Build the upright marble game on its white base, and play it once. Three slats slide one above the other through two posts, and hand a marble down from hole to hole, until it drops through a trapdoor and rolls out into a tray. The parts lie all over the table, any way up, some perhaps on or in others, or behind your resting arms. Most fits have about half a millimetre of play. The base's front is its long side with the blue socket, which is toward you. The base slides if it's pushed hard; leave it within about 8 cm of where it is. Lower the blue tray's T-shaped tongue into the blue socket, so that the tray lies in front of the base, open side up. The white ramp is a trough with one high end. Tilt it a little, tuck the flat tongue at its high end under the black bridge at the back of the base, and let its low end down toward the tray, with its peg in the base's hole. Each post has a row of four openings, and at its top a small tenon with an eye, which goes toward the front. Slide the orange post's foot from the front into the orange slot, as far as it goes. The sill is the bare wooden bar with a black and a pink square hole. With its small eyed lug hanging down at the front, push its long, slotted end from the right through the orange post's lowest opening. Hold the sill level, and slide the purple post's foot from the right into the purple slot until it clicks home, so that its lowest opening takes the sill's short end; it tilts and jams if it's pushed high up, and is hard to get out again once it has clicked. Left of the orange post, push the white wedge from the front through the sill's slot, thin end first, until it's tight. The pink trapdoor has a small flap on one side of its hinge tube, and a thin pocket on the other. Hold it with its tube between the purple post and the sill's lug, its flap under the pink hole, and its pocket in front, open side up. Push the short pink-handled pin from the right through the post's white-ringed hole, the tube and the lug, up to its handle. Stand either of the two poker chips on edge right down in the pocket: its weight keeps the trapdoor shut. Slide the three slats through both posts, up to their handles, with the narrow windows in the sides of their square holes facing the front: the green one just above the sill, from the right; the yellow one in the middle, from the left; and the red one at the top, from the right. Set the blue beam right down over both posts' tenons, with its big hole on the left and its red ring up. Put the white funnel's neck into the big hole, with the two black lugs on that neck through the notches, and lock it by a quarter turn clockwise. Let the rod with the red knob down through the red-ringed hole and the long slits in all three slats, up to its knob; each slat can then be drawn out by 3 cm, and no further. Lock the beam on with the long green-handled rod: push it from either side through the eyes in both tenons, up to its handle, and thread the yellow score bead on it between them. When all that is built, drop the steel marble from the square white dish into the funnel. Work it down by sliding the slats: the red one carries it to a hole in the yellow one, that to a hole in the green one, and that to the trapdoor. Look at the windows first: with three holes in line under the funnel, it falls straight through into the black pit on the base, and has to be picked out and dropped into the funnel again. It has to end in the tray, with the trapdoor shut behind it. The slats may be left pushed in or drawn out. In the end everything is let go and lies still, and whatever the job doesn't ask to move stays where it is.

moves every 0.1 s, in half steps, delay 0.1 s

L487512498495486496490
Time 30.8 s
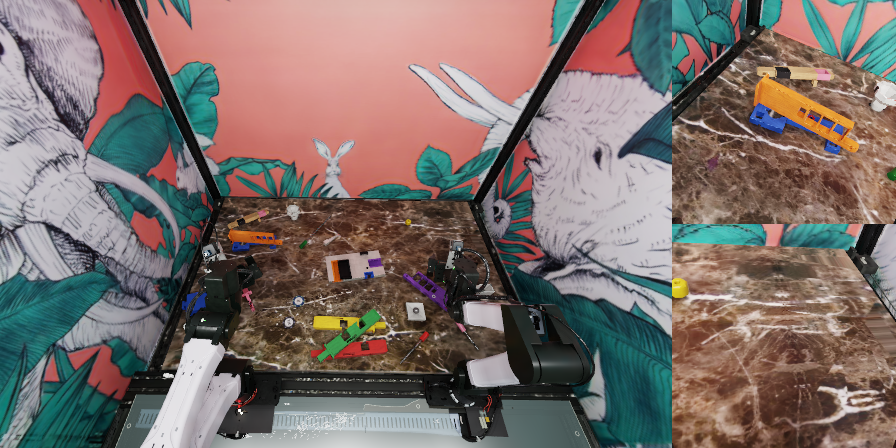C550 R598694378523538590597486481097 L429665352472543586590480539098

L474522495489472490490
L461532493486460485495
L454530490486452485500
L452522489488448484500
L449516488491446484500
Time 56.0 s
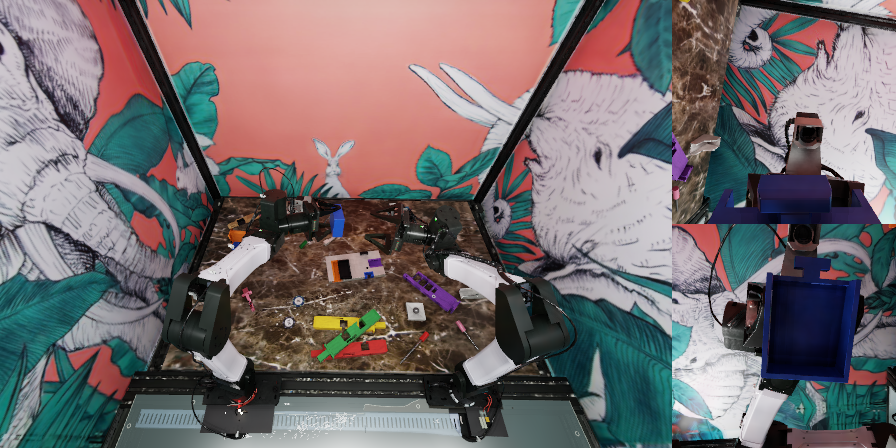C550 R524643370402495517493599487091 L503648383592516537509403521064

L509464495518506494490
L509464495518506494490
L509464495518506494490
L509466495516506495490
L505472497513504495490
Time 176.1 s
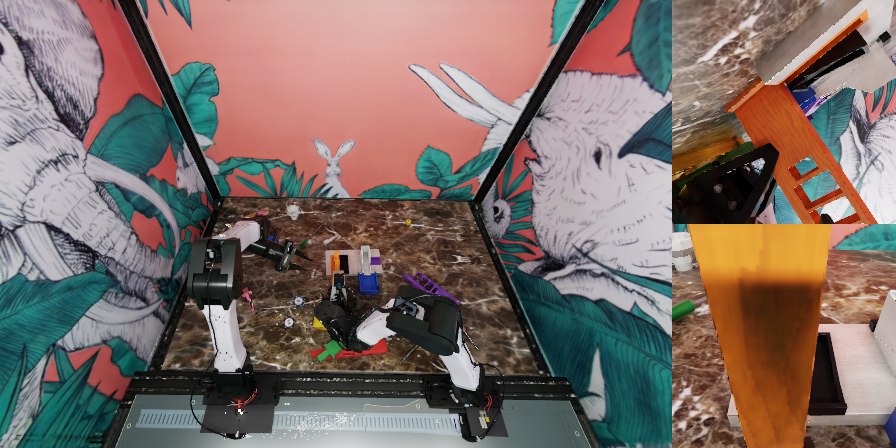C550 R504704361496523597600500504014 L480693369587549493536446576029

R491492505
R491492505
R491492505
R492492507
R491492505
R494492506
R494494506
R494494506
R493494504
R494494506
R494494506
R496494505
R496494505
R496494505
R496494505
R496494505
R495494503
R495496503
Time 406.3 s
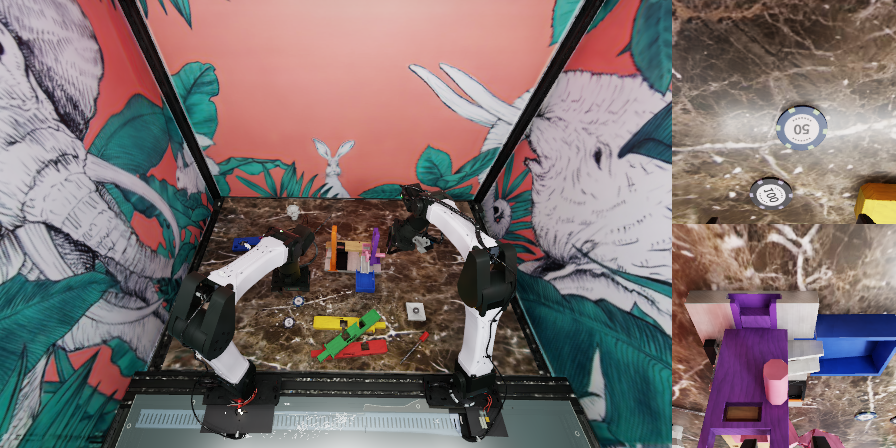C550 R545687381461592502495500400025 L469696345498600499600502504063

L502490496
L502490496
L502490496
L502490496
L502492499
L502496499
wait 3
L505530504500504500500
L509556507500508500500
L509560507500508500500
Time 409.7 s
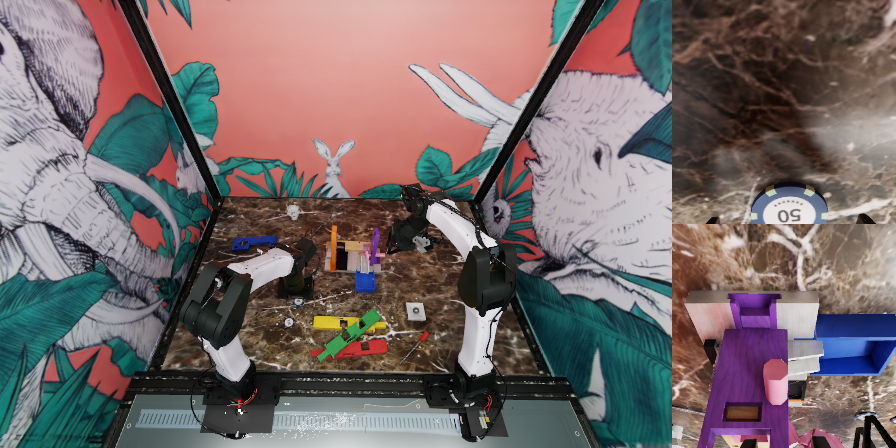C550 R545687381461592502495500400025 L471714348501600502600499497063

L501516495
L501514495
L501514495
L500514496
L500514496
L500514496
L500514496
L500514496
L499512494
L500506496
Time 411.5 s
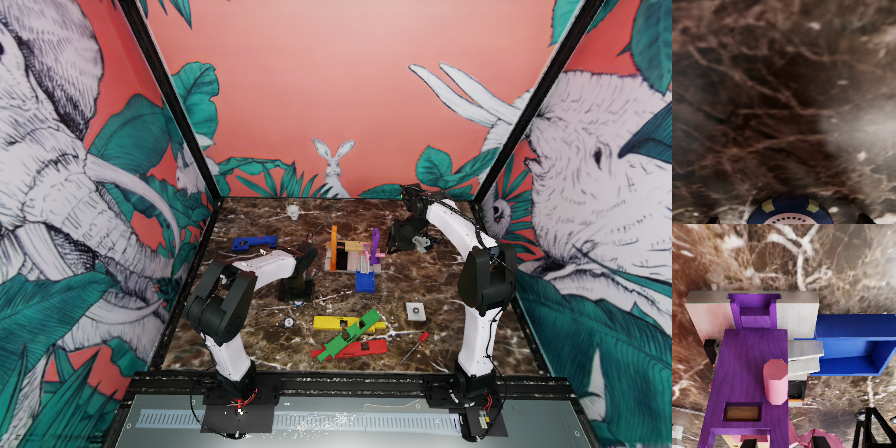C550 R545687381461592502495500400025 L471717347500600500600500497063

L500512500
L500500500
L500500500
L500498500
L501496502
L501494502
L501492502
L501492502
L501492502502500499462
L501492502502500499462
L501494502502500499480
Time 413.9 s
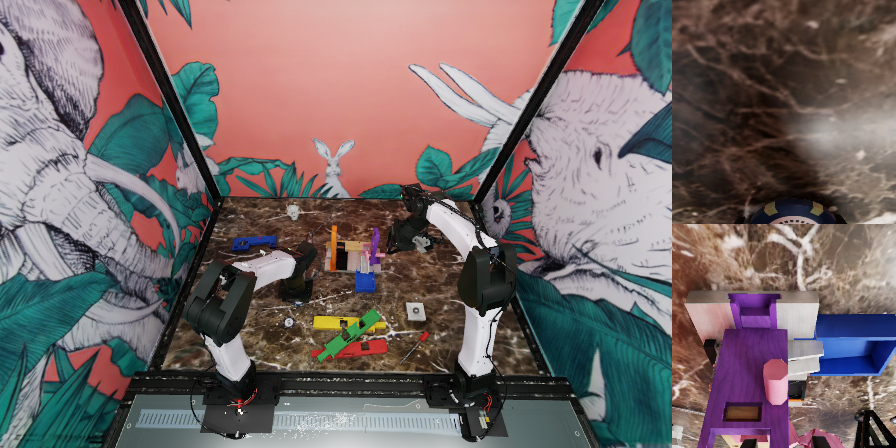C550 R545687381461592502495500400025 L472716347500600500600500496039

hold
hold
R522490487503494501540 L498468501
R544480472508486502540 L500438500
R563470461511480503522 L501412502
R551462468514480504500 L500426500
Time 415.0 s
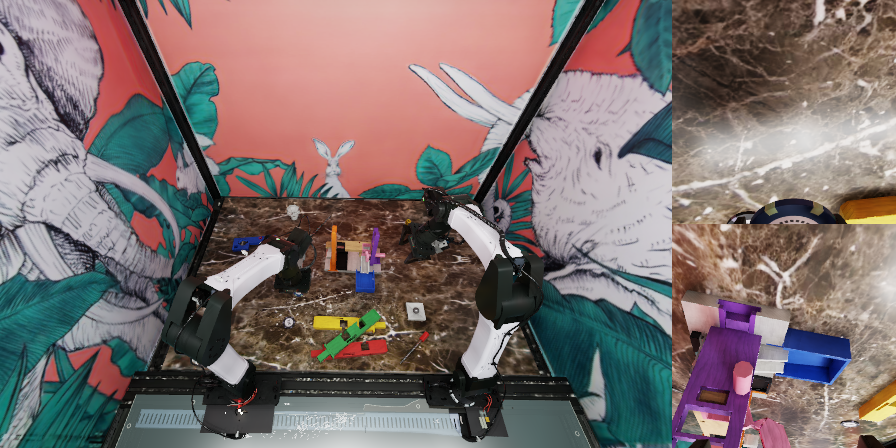C550 R556682374457590504515512402065 L474699348513599508599488494039

R494468478531444510500 L539462523525510448490
R491470477531444510500 L541460527527510447490
R490474478531444510500 L542456529529510446490
R490474478533446509500 L544452532530510445490
R486472480534446510500 L545448534529510443490
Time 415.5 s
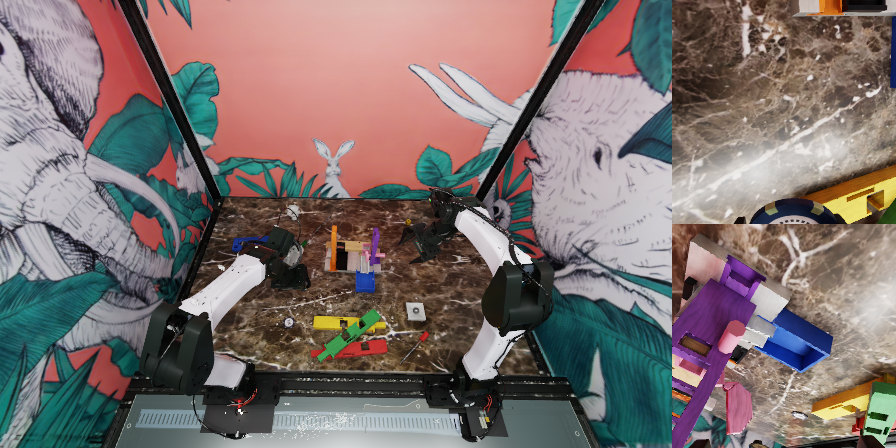C550 R556678371451587505543529415065 L478691350541589520591460488039

R486470480536446509500 L545446534531512442490
R485470483537446511500 L545442534533512441490
R485472483538448510500 L545440534536512442490
R484472484538448510500 L545434534536512442490
R483472487539448512500 L544428535537510441490
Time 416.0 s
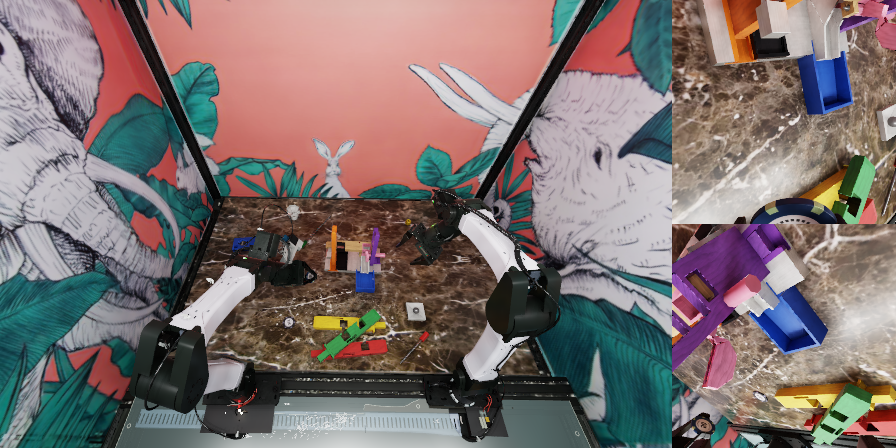C550 R554675367446584505564545438065 L484684353567568530574437477039

R481470491541448511500 L542424536536510439490
R480472489541448511500 L541422534536510439490
R480472489544450511500 L538418533539510440490
R478470490544450511500 L535414533539510440490
R476468491545450513500 L533414532539510440490
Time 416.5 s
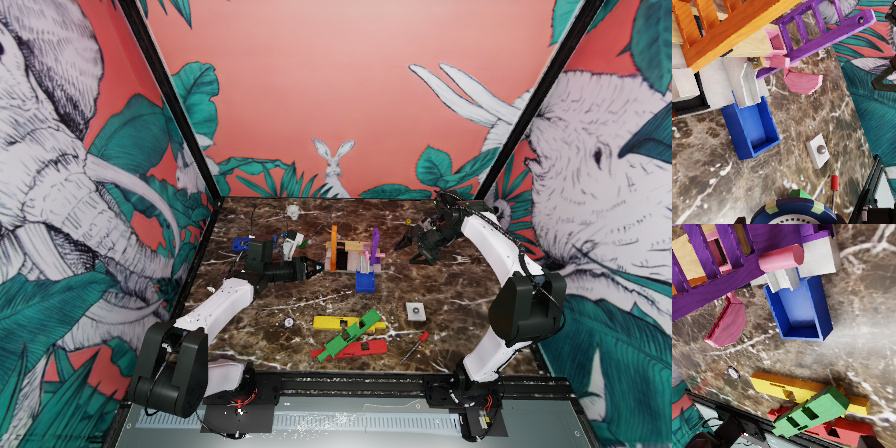C550 R552672365441580505576558469065 L491675356585538536550421464039

R475468494547450512500 L532416530539510440490
R476470491547450512500 L529414525542508441490
R475470489547450512500 L519424517536508455490
R475468489548450514500 L512430505530506468490
R473468490549450513500 L505444497526506480490
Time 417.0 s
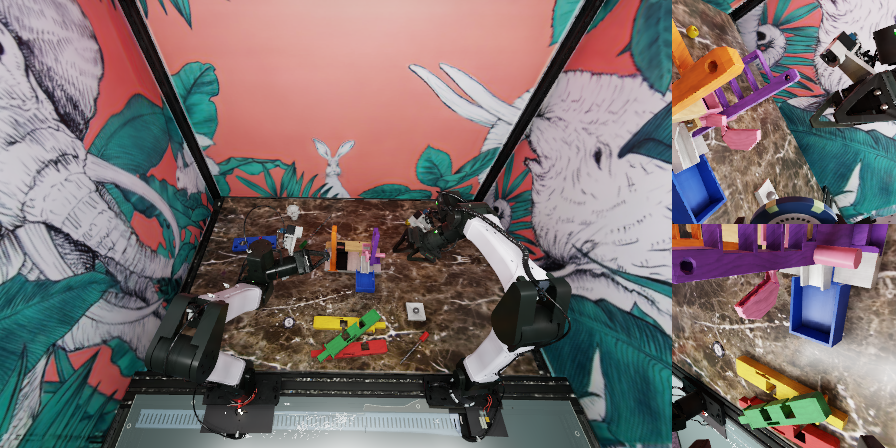C550 R550669363436576506576564504065 L495668362592507538526416453039

R473468490549450513500 L503464494519504489490
R473466490549452513500 L501482495512504493490
R471466489550452515500 L501492495507502496490
R469468486550452515500 L501496495505502497490
R468468484550452515500 L501498495505502497490
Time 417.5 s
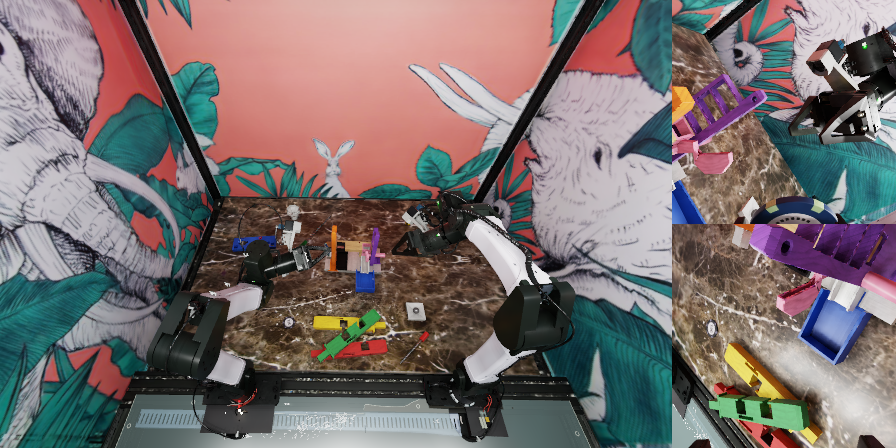C550 R548666362431572507568562539065 L496662362593499537521418447039

R467466487550452515500 L500498496505502497490
R467466487552452514500 L501498497505502497490
R467466487553452515500 L501496497506502499490
R468466484553454515500 L501496497508502498490
R468466484553454515500 L501496497508502498490
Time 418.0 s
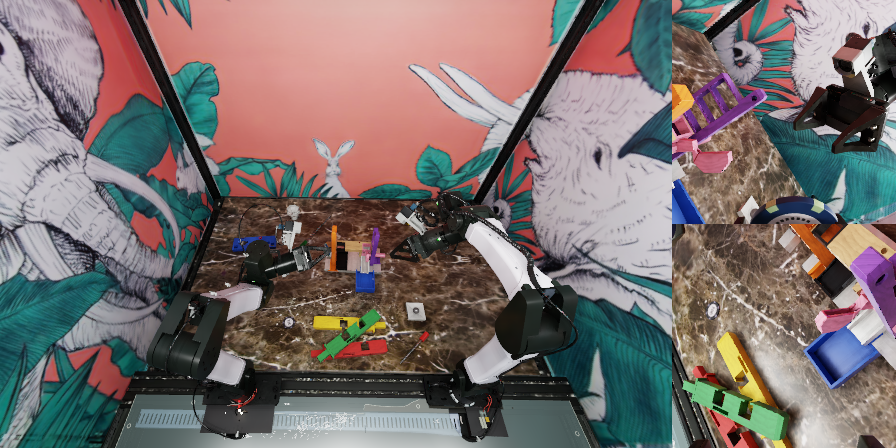C550 R545664360426567506552550569065 L496662362593499537520417447039

R466466485553454515500 L501496497508502498490
R464466486553454515500 L501496497508502498490
R466466485553456515500 L501498497506502499490
R466466485553458515500
R466466485554458517500
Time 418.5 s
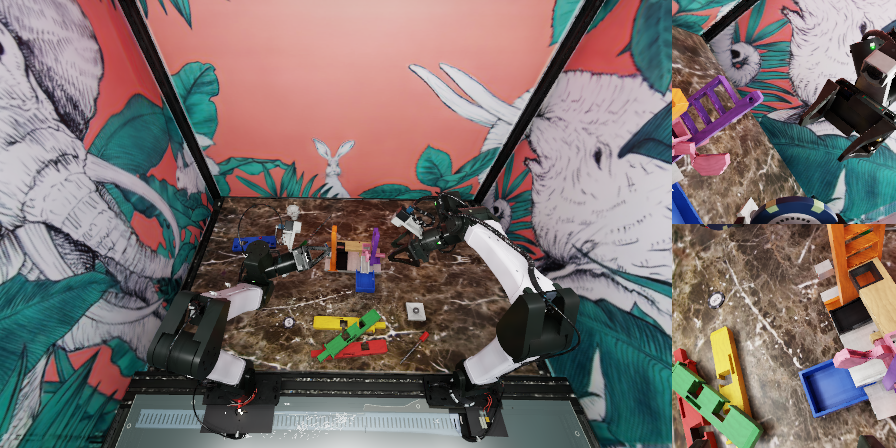C550 R542661359422562506530530591065 L496662362593498537520418446039

R464466486554458517500
R462468487554458517500
R462468487554458517500
R460468487554458517500
R460468487554460517500
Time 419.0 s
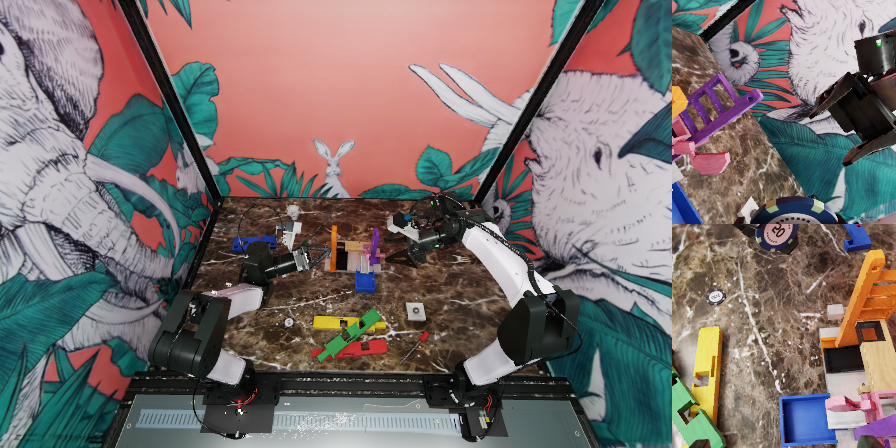C550 R537659358418556505508503600065 L496662362593498536519419445039

R458468488554460517500
R454470490554462517500
R452470493555462519500
R440476500554462517500
R436478505550466517500
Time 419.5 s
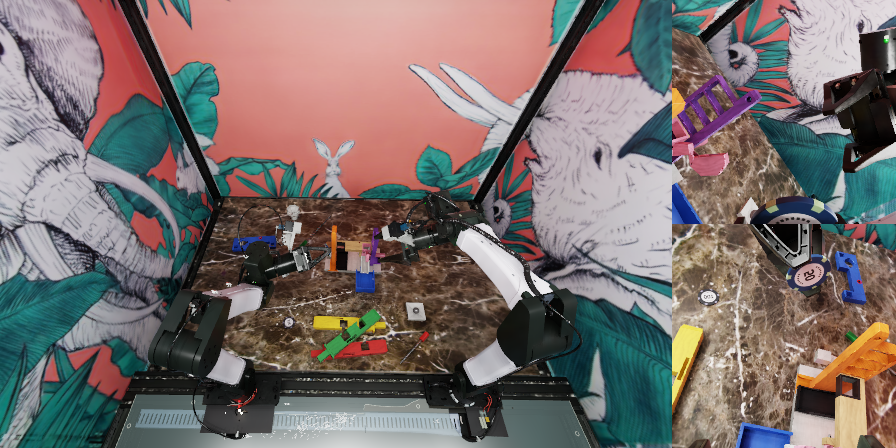C550 R531656358414551503487473595065 L496662362593498536519419445039

R441484507540472516500
R448490510531478514500
R455494510525482511500
R458496508519482509500
R463496508517484509500
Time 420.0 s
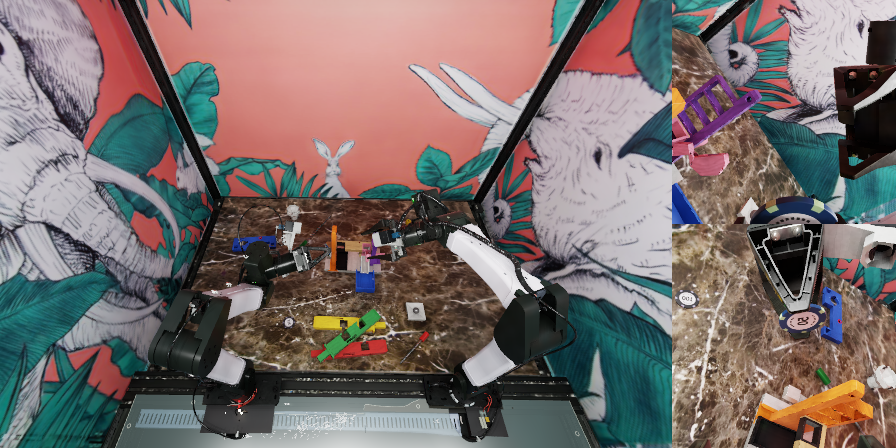C550 R523655360411546502477452585065 L496662362593498536519419445039

R466492509515486510500
R466484506515488510500
R466482506515488510500
R466482506515488510500
R473484505512490509500
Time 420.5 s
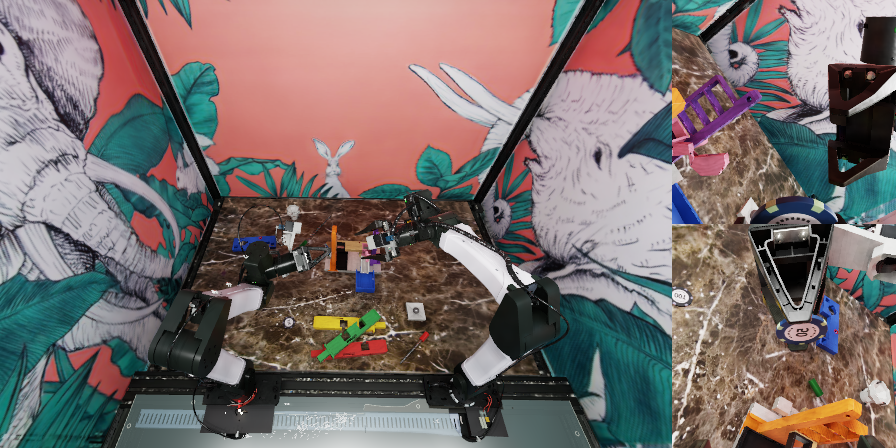C550 R519657361411545500473447580065 L496662362593498536519419445039

R479484503510490508500
R482484501507492508500
R484484500506492506500
R484484500504494507500
R484484500504494507500
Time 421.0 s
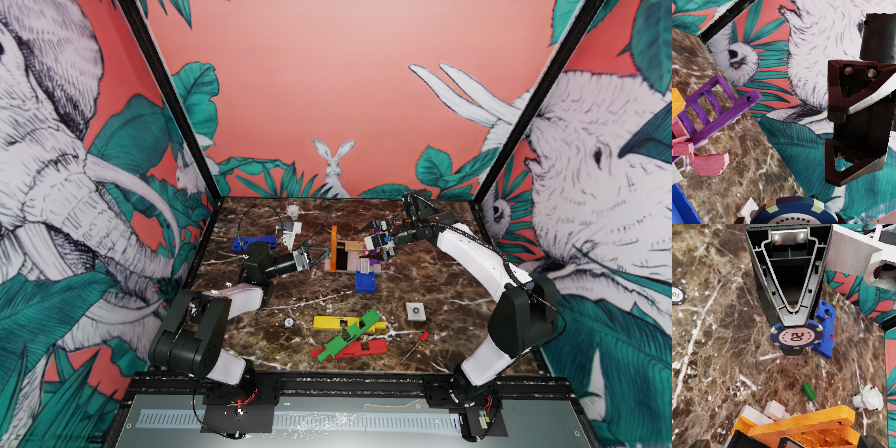C550 R517656362410545501473444578065 L496662362593498536519419445039

R485486497504494507500
R485486497503494505500
R485486497501494506500
R485486497501494506500
R485488497501494506500
R486488496501494506500
R485488497501494506500
R485486497501494506500
R485486497501494506500
R485486497501494506500
R485488497501494506500
R485488497501494506500
R487488498501494506500
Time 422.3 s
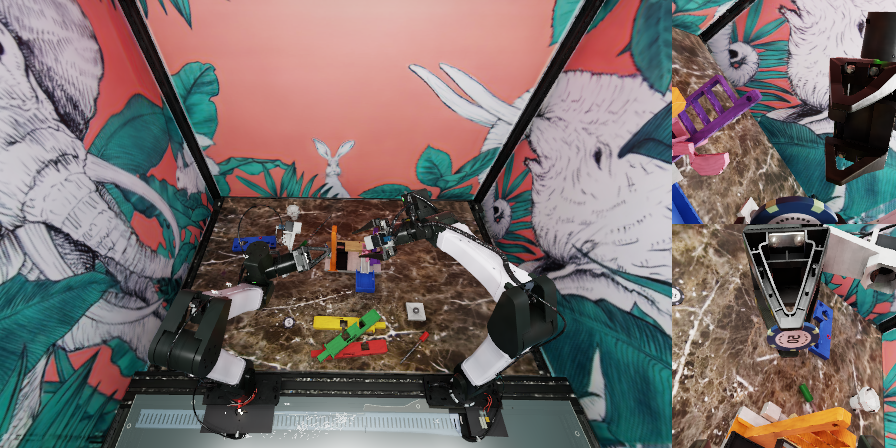C550 R517656362410544501473443578065 L496662362593498536519419445039

R490488499501494506500
R489488497500494504500
R490488499502496503500
R492490498502496503500
R491492496
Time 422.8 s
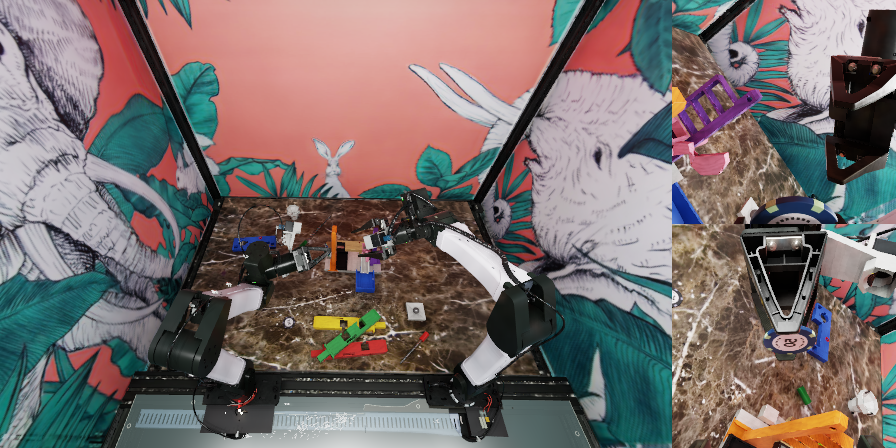C550 R517656362410544500472443577065 L496662362593498536519419445039

R491492496
R491492496
R466500497500494504500
R438508497500492504500
R443508501500494504500
R444510507
R451506515
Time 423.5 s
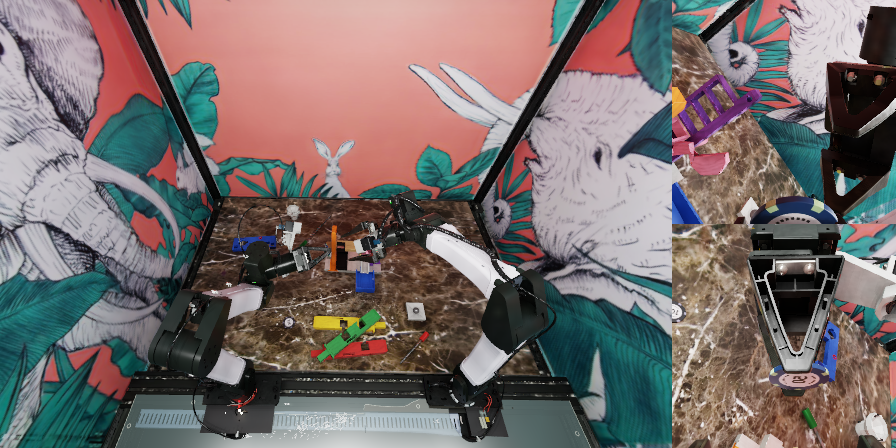C550 R509658360410542495469443576065 L496662362593498536519419445039

R449508516504502502500
R459508513
R467508515
R474502515
R472502512
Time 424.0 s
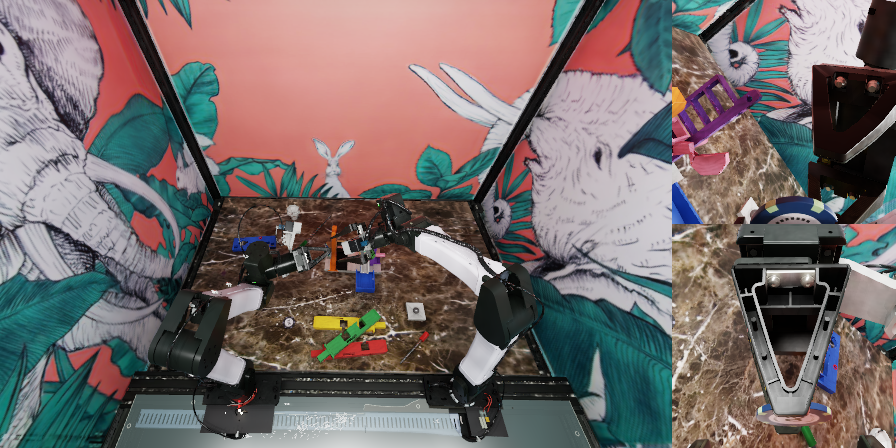C550 R502660361409542494469442576065 L496662362593498536519419445039

R478502510
R479502512
R481504511
R478504510
R476506510
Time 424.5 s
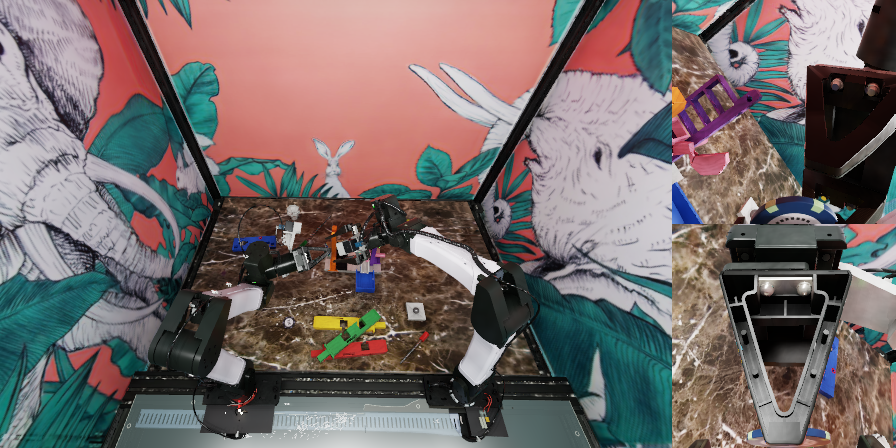C550 R498661361409542495469442575065 L496662362593498536519419445039

R478504510
R485502511
R490498511
R493496511
R493496511
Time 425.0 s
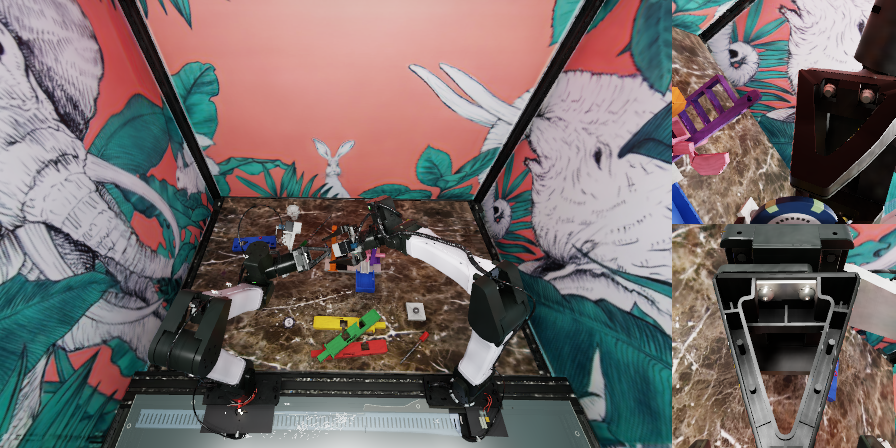C550 R496662361409542495469442575065 L496662362593498536519419445039

R493496509
R493496509
R493496509
R493498509
R493496509
R493498509
R494498506
R494498506
R496500505
R496500505
R496498505
R496500505
R496500505
R496500505
R496500505
R496500505
R496500505
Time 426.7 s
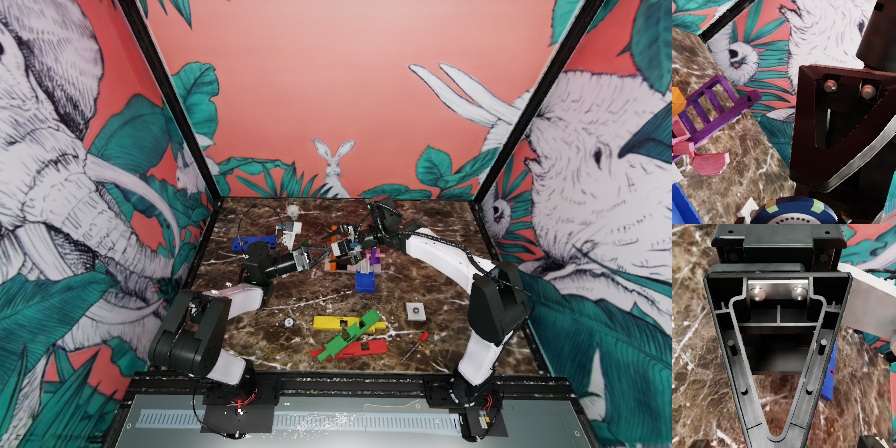C550 R496662361409542496470442575065 L496662362593498536519419445039

R498498504
hold
hold
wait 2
R500498500500500500460
R500500500500500500460
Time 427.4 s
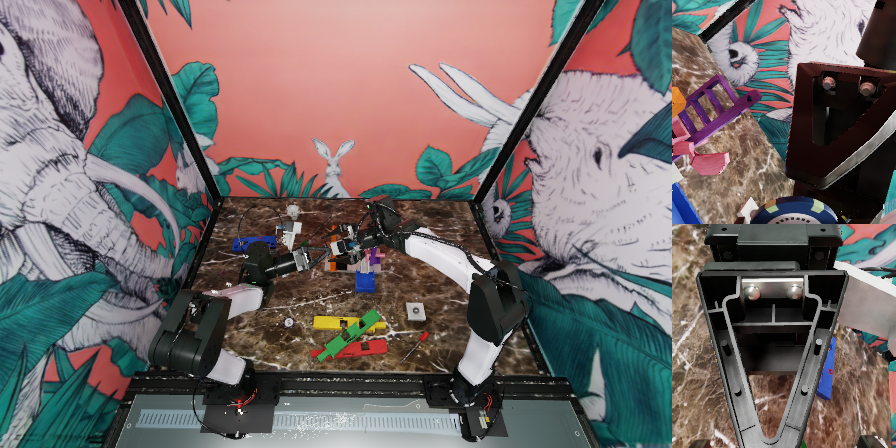C550 R495662362409542496470441575056 L496662362593498536519419445039

R500500500500500500479
R500500500500500500488
R500500500500500500488
R500500500500500500488
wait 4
L499500498500500500516
L499500498500500500516
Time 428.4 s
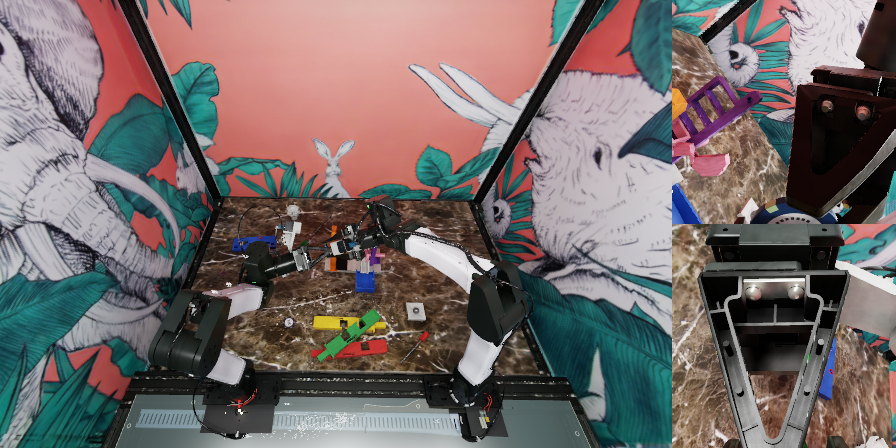C550 R495662362409542496470442576039 L496662362593498536519419445040

L499500498500500500512
hold
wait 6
L482498492
L463498485
L448496479
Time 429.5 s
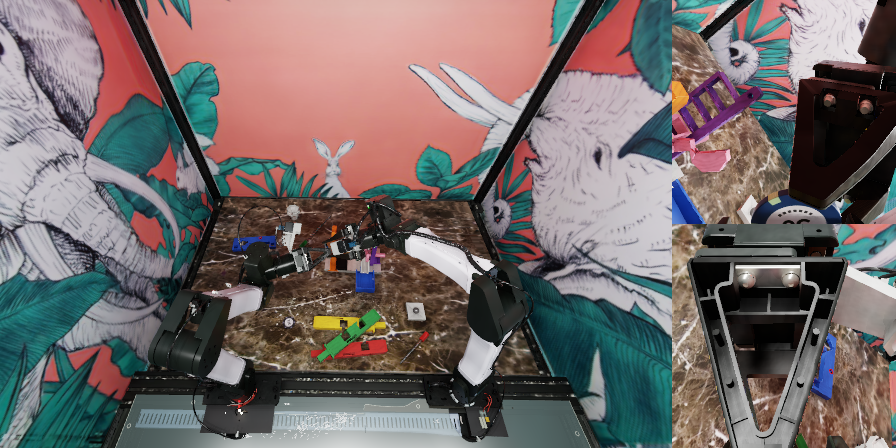C550 R495662362409542496470442576039 L495663361593498536519418446053

L445490477
R527508507496510500490 L477494481505506509500
R556516516491520501490 L508498486506508522500
R576522518487528501490 L525500492508508530500
R592516522487534501490 L534500499511506535500
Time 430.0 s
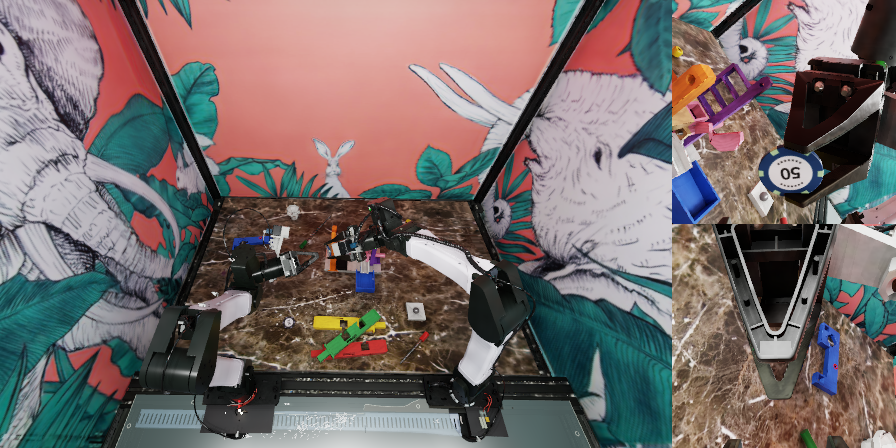C550 R500667363410543499474446580039 L489662358594504535524421443053

R593502524489536502490 L533510504509502539500
R586500519490532503490 L527520507506500538500
R577504517490530503490 L521520508506498538500
R571510514489526502490 L518516508507498535500
R568512513491526501490 L517512506509498534500
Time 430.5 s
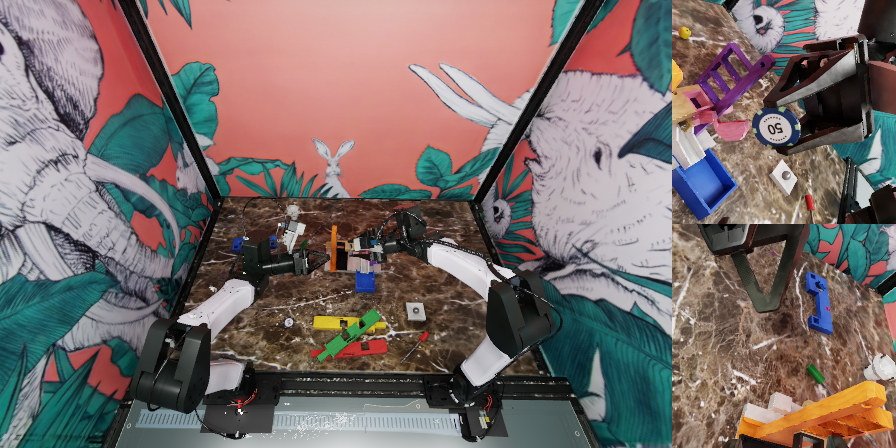C550 R514669367411543513490452587039 L495663358593519532536429439053

R570510512491526501490 L517506506510498533500
R555518511494520501490 L516504507509498532500
R541524511497514502490 L517502509511498531500
R529532511498510501490 L516504511511498531500
R527538510497510499490 L518506510509498532500
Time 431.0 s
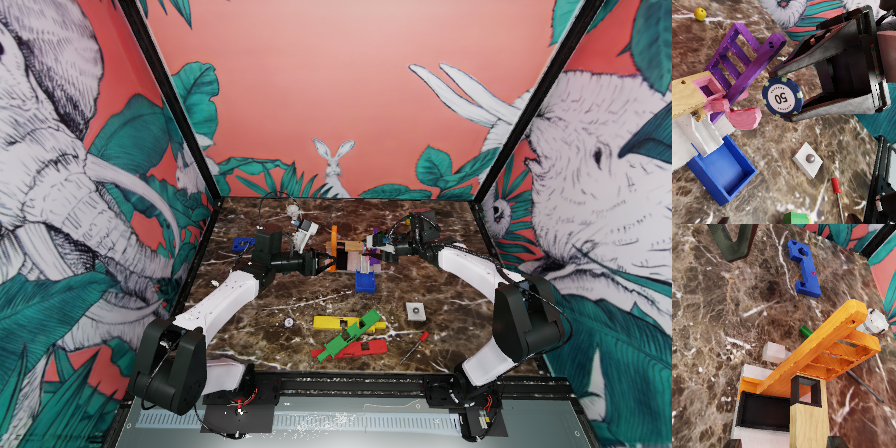C550 R524673370413543522501457590039 L499665357589534531546439436053

R521530508497508499490 L524510514510498541500
R516524504497506499490 L530514512512500548500
R512516500 L531514514513500553500
R512514497 L524518514512498551500
R512516497 L513520513508496546500
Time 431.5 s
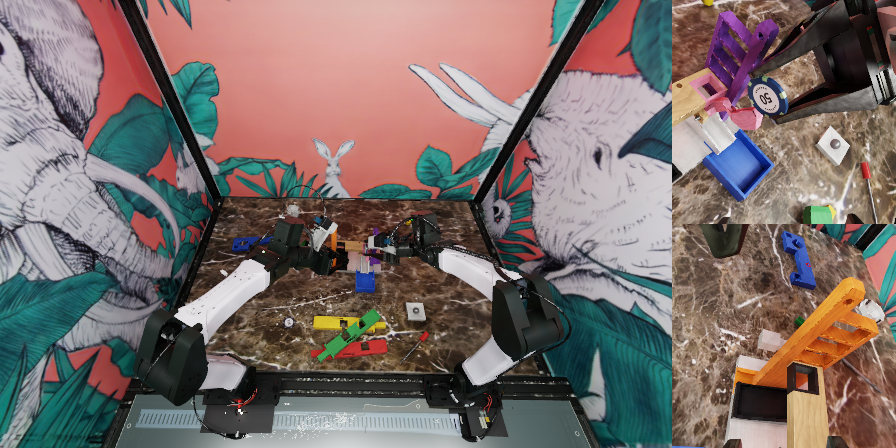C550 R525675372413543524504456590039 L507665357580552531556456430053

R512516497 L500520512506494534500
R512516497 L498516513506494529500
R512516497 L503510512506496526500
R512516497 L513502513508498525500
R514516496 L514500512510500524500
